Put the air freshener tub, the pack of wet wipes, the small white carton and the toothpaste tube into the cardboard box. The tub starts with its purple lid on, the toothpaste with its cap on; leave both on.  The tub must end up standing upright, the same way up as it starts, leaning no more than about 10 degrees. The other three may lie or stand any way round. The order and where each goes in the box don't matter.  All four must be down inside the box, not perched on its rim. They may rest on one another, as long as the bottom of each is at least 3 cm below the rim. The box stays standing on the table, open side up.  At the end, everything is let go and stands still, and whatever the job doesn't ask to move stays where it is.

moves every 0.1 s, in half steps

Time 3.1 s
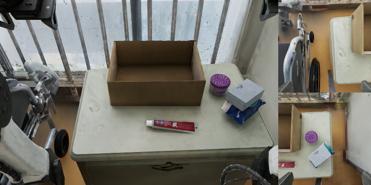C545 R576565369502588548600499498094 L438567370502590543600500496094

R500518500495514504486 L514510497498510503460
R498536499492528509486 L529522495496518509460
R496556500487540513492 L549534491493530515474
R494560501487546513500 L556534486495536516494
R494558501488550511500 L557530485496540517500
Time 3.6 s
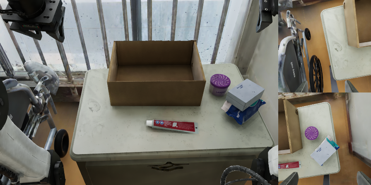C545 R574574368503592539598504483080 L447575369505594535598502480050

R496558502489552510500 L557528482499540516500
R498560503489554510500 L559530483499542516500
R498562503490556508500 L559532483499540513500
R500564504488556507500 L559530486499542513500
R498566503488556504500 L559530486500542512500
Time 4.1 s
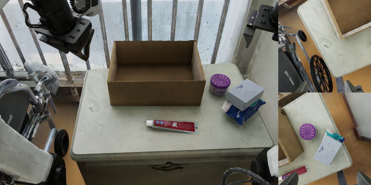C545 R572586368507596528589507455080 L461584365507596527588507453050

R498566503488556504500 L561532487500542512500
R497566501487556501500 L561536487498542511500
R500562500488552500500 L561538487496544509500
R500558500489548498500 L561540490495544508500
R501550498492542497500 L563546491493544507500
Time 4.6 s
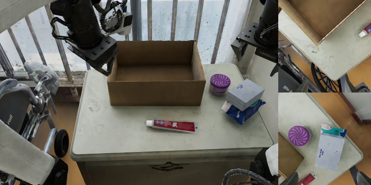C545 R570598368510598517572504431080 L475592362509597522570509429050

R501544498493534496500 L564548489493546507500
R502536497495526497500 L567548488494546506500
R502532497493520496500 L567546488494546506500
R503530495495516497500 L568546487493546503500
R503528495494512494500 L569548485492548502500
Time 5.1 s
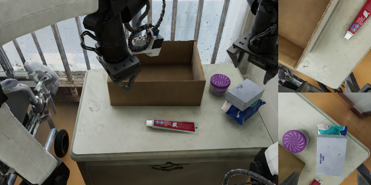C545 R570604368512598513562503422080 L488601359510598515547508412050

R504526493494510494500 L570548483491548499500
R503524495494506494500 L574550481491548496500
R504526493494506494500 L575550479489548495500
R504526491493504496500 L575550477489548495500
R504520491493502496500 L569550478490546494500
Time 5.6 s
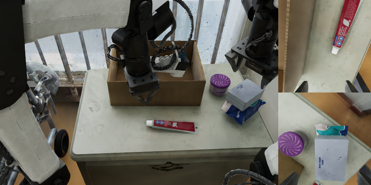C545 R570608368512598512560502420080 L501611357512599508520505402050

R504514493496502495500 L563548479490542494500
R504510493496502495500 L553542480490536494500
R505510492494502494500 L545540481490530494500
R504508491493502496500 L536536481492524495500
R504508491493502496500 L529534481491520496500
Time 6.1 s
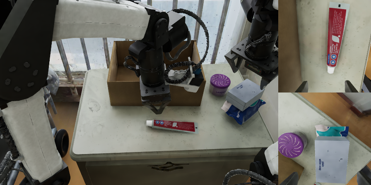C545 R570609368513598513560502420080 L509619355514599504502503400050

R504508491495502497500 L524530482491516496500
R504506491 L518528483491514496500
R502502494 L514526483491512496500
L512526481491510499500
L512526481491510499500
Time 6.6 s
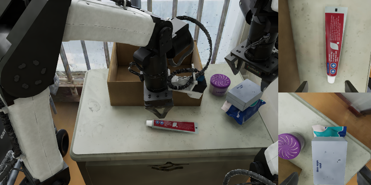C545 R570610367514598511559500420080 L511623355515599503496503400050

L510526480491508499500
L506526483489508498500
L505524482488506500500
L505520482488506500500
L504514483490504501500
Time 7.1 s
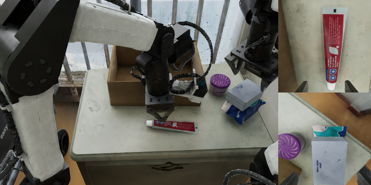C545 R570610367514598511559500420080 L512626355515599502495503400050

L502510482491504499500
L502510482491504499500
L500510481491504499500
L502508482491504499500
L502506482491504499500
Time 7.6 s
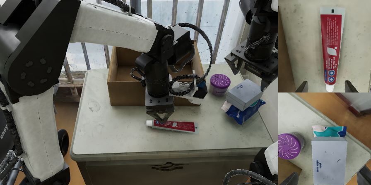C545 R570610367514598511559500420080 L512626354516599500494501400050

L501504487493504500500
L501504491
L499502497
hold
hold
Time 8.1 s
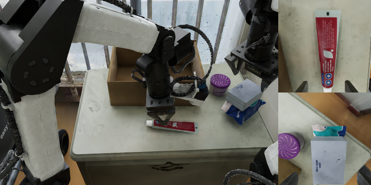C545 R570610367514598511559500420080 L513627353516599498492499400050

hold
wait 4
R503512502 L500508500
R505526503503500499500 L503520499503498499500
R505536503 L503528499
R506546502 L504532498
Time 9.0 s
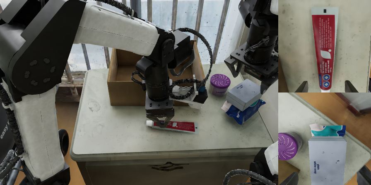C545 R570612366514598509559499420080 L512629352515599497492498400050

R504542505 L505530503
R505540508 L506526506
R503536507 L509524508
R504534505 L507524507
R504532505 L506524506504498498500
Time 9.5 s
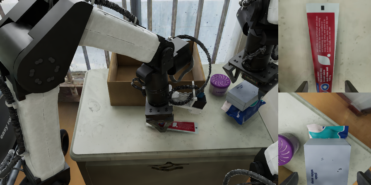C545 R570616366514598510559500420080 L512633352515599497492498400050

R504532505 L504524505
R504528505 L504518505
R503530502 L504512505
R504532500498500499500 L506508506
R503532499 L504506505
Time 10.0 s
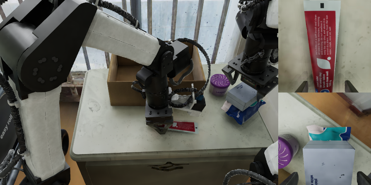C545 R570619367514598511559500420080 L512635352515599497492498400050

R504526500 L504506505
R504522500 L502506504
R506520499 L502502504
R506520499
R506520499
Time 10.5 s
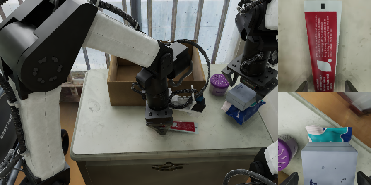C545 R570620367514598510559500420080 L512636352516599497492499400050

R503514499
R503508502
R503502502
hold
hold
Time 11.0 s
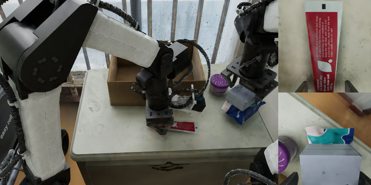C545 R570622367515598511559500420080 L512636352516599498493499400050

hold
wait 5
R498500499499500502494 L500500500499500502494
R498500499499500502494 L500500500500500500494
R500500500500500500488 L502500501500500500488
R499500502500500500488 L502500501500500500488
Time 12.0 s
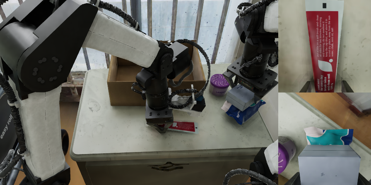C545 R571622367515598510559499420068 L512636352516599498493499400038

R499500502502500501488 L502500501500500500488
R499500502502500501488 L502500501500500500488
R497500501502500501488 L502500501500500500488
R498500499500500500488 L502500501500500500488
R498500499500500500494 L502500501500500500488
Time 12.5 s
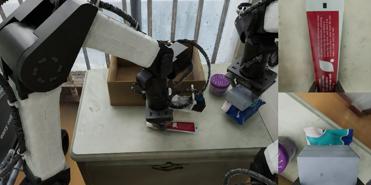C545 R571622367515598510559499420056 L512636352516599498493499400023

R498498499500500500488 L502500501500500500488
R498498499500500500494 L502500501500500500494
R498498499500500500494 L502500501500500500494
R497482498499498502494 L498480499499500502494
R497464493497496501504 L493460496498500503504
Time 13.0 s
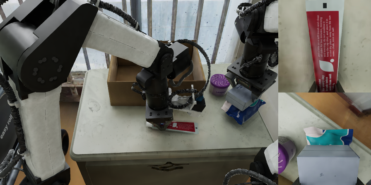C545 R571622367515598510560499420056 L512636352515599498493499400023

R486442510496482502500 L491422503501500503500
R477422525496468502500 L491390511506500502500
R469412544498458503500 L490366527511500498500
R459420545495452504500 L485352538515500495500
R462440533492458505500 L482366546513500494500
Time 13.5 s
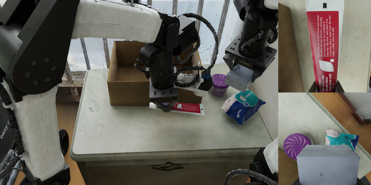C545 R568609375513598514573500432056 L515619358516599502494504400023

R469450523494466506500 L475386550512500496500
R475462513495476504500 L472412539510502499500
R481472507497484505500 L474432548510504499500
R483480504498488503500 L481446559510504499500
R486484500498492503500 L484466577512502500500
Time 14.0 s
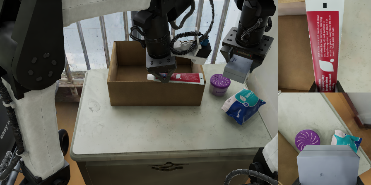C545 R565605377511598513580499440056 L514604369520597510496511401023

R487486501500494504500 L486484588512500500500
R488484504 L485502586512502500500
R488484507 L485510586513502501500
R490486505 L490516586516502501500
R492492502 L497518590520502499500
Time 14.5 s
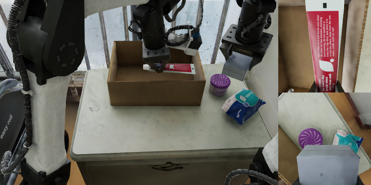C545 R564603377510599514581500442056 L511609383517598513498514401023

R496498500 L502522594521502497500
L502522596523502498500
L504524598523502498500
L504524598524502496500
L505526591523502498500
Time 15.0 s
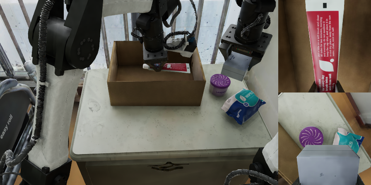C545 R564603377509599513582500442056 L511620397515597519499519402023

L504526586521502497500
L506522575521502497500
L507518566519500496500
L506512554517500496500
L505510548515502495500
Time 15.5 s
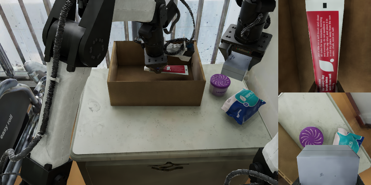C545 R564603377509599513582500442056 L512628405514596523499524403023

L503508540514502497500
L501508536512502496500
L499508531511502498500
L495510526508502498500
L494514520507502500500
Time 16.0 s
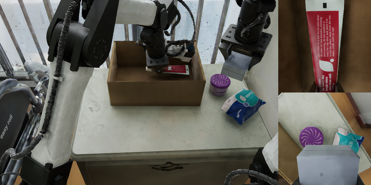C545 R564603377509599513582500442056 L514631408516595526500527404023

L492516516506500499500
L490520512
L488522511
L490516512
L490508515
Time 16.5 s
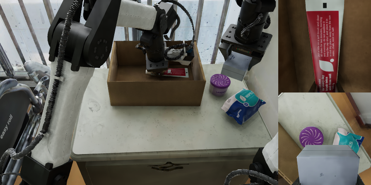C545 R564603377509599513582500442056 L514634407516595526500527404023

L490504515
L490504512
L490504512
L488504511
L491502511
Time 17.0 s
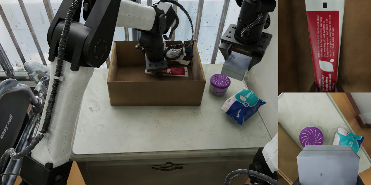C545 R564603377509599513582500442056 L513634409516595528500528404023

L493502507
hold
hold
hold
hold
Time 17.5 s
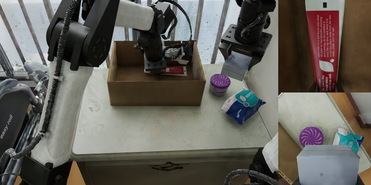C545 R564603377509599513582500442056 L512634410517594529500529404023

hold
L499500497499500502515
L499500497499500502515
L499500497499500502511
hold
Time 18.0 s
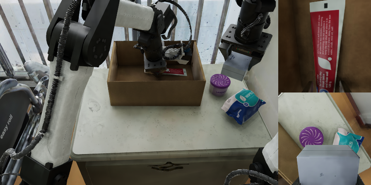C545 R564603377509599513582500442056 L512634410516594529500529404036

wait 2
L500482493
L497464491496500502500
L492438490494496501500
L493410493498494499500
L481398488499484494500
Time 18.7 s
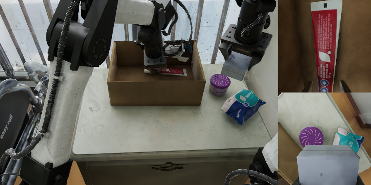C545 R564603377509599513582500442056 L512631409514595526500527404037

L465396480498474492500
L447392471498462489500
L437388469500454486500
R483498504498494499500 L429400462499450487500
R466494509498488499500 L425420454496450488500
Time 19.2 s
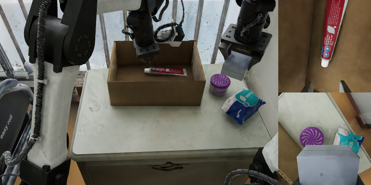C545 R563603378509599514582500443056 L503617405513595527520524405037

R441490517498480499500 L424434451493448488500
R428488516498474499500 L423438450493448488500
R424490515497474498500 L424436451496446488500
R426494512498474496500 L424434451497446486500
R428498513498474496500 L425436450497446486500
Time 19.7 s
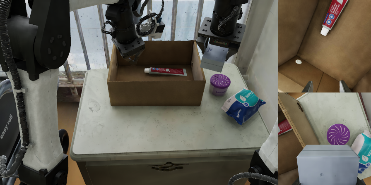C545 R547601384506598517591502458056 L489611397510596525548518414037

R428500513499474494500 L425438450497446486500
R430502517499474494500 L426444448496446488500
R428504520500472493500 L426446445496446488500
R432516521499472494500 L426448445496444488500
R435528520500472496500 L424450444499444487500
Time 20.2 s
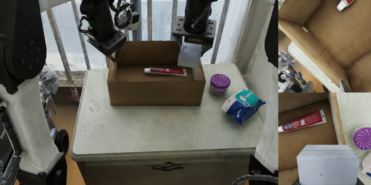C545 R532602389504598519597501475056 L474604390507597525573513433037

R444546516500474496500 L424452444499444487500
R450558518501476498500 L425454442499446487500
R456570520503478499500 L430458443499446487500
R464584515500478500500 L431462441499448487500
R470588507498480499500 L437466443499450487500
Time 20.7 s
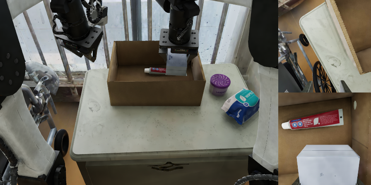C545 R524612391503598518599499487056 L459599383503597525591508459037

R472586503499482502500 L440468445499454487500
R475572503501486503500 L452470453500460488500
R478564500501488503500 L460472455500464488500
R481556500501490503500 L471474460500470488500
R483552496498490503500 L476476463502474489500
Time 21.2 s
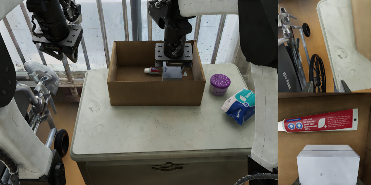C545 R521623393502598519600499493056 L449596378500597525598505480037

R485548493496492502500 L482476465502478489500
R487544491496494502500 L487478468502480489500
R489542488496494502500 L491478470504482491500
R491540485496494502500 L494478472504484491500
R493538486496494502500 L494478472504486491500
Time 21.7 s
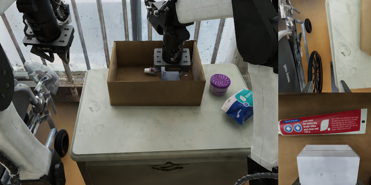C545 R520628393502598519600499494056 L444595375498597524599504490037

R493538486496496502500 L493478474504486491500
R493538486494496501500 L493478474504486491500
R494540484494496501500 L495476475506486490500
R494534484494496501500 L501476477506488490500
R495528482494496501500 L506478480506492490500
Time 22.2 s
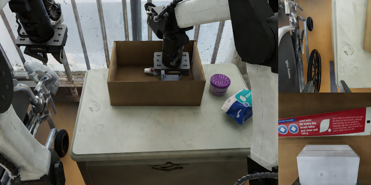C545 R520631393502598519600499495056 L441594374497597524600504496037

R494524484494496501500 L511482483505494492500
R494522484494496501500 L511484483505496492500
R495522482494496501500 L511484483505496492500
R495522482494496501500 L511484483505496492500
R495518485494496501500 L509484487504496493500
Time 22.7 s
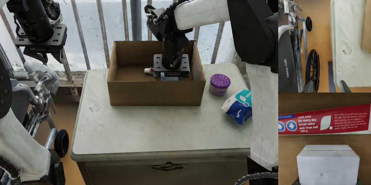C545 R520633392501598518600499495056 L442593372499597526600502497037

R497512491 L505490492503496495500
R497504498 L502498497
hold
hold
hold
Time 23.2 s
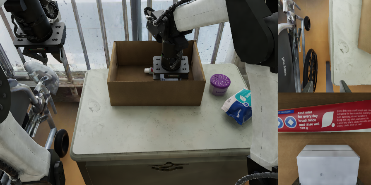C545 R520633391501598517600499496056 L443592371501597526600500499037

hold
R501502498500500500517
R501502498500500500517
R501500498500500500511
hold
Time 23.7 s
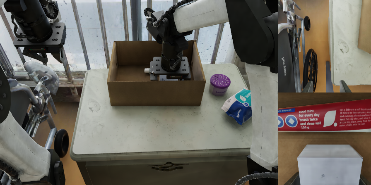C545 R519634391500598517600500497072 L443592371501597526600500499037

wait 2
R506478494497502498500
R506460490495502497500
R510422492497512498500
R512386496497520501500
R518376497498534503500
R529378492497546505500
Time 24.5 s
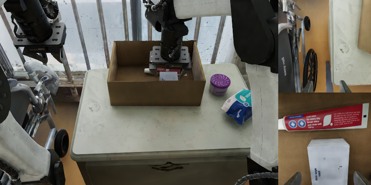C545 R519623392501599515600500490072 L443592371501597526600500499037

R537394483495554504500
R544408480494558506500
R548418481494560506500
R547420483496560507500
R547422485498560506500
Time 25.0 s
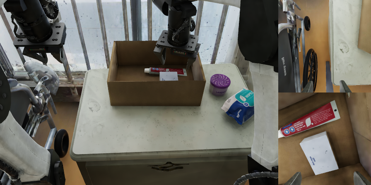C545 R524613391503599510592501461072 L443592371501597526600500499037

R548426488500562507500
R552434486500562507500
R555442485500562507500
R557448485501560506500
R556452486501560506500
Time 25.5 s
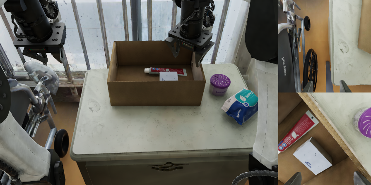C545 R533609391504600507574502433072 L443592371501597526600500499037

R556456486503560507500
R557458485501560506500
R557464482501560506500
R557470477500560504500
R557476477498560503500
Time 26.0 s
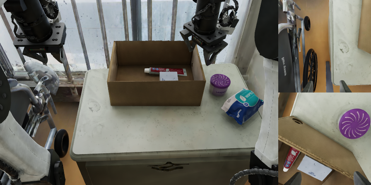C545 R542607392503600507548504412072 L443592371501597526600500499037

R557482475498558503500
R556488476496558502500
R552492474496560502500
R549496479498560503500
R546502480497560501500
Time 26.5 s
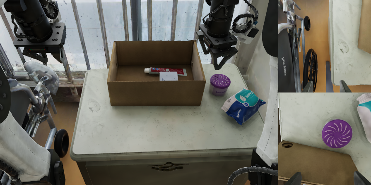C545 R551610390504600502517501402072 L443592371501597526600500499037

R543506485500556500500
R540510490502554501500
R534512491503546499500
R530512493503538499500
R522508495503530499500
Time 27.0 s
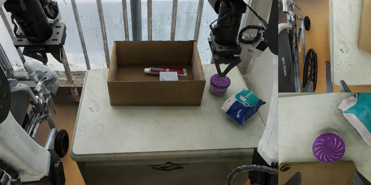C545 R557616389504600499493499400072 L443592371501597526600500499037

R519506496503524499500
R517506496503520499500
R515506495501516498500
R513506494501514498500
R513508494501512498500
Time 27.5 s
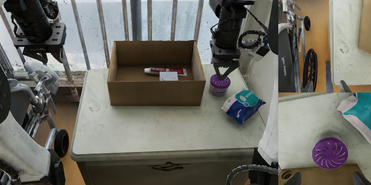C545 R557619389504600499486500401072 L443592371501597526600500499037

R514510493498512499500
R515510491498512499500
R514504493498510499500
R514502490498510499500
R513498491498508499500
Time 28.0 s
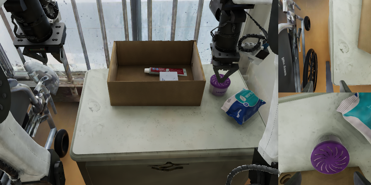C545 R558621389504600500485500401072 L443592371501597526600500499037

R511496490498508499500
R511496490497508498500
R511494490497508498500
R511494490497508498500
R508496491497506498500
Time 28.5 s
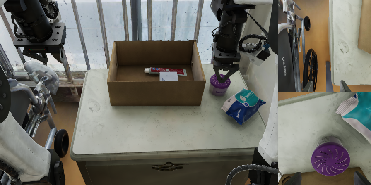C545 R559621389504600500482501402072 L443592371501597526600500499037

R505496492
R504496491
R503496492
R503496495
R501496498
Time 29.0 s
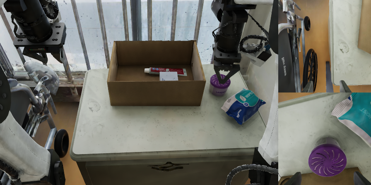C545 R559621388504600498481499402072 L443592371501597526600500499037

R502496501
R502496501
R501496503
R501496503
R501496503
R501496503
R501496503
R499496502
R499496502
